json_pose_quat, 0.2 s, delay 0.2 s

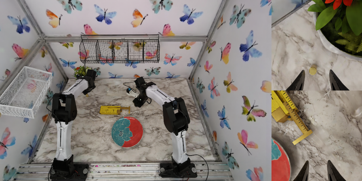R 405 -79 87, 17 28 -95, 81 -59 -3, 33. L 550 323 80, 40 47 -79, 75 -66 0, 47. Camera -121 -63 884, 63 -1 -77, -1 -100 0
{"right": {"position": [0.405, -0.079, 0.087], "rotation": [0.087, -0.880, -0.446, -0.139], "gripper": 0.033}, "left": {"position": [0.550, 0.323, 0.080], "rotation": [0.137, -0.860, -0.391, -0.298], "gripper": 0.047}}

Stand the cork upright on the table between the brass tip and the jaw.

{"right": {"gripper": 0.034}, "left": {"position": [0.550, 0.327, 0.077], "rotation": [0.146, -0.858, -0.393, -0.297], "gripper": 0.046}}
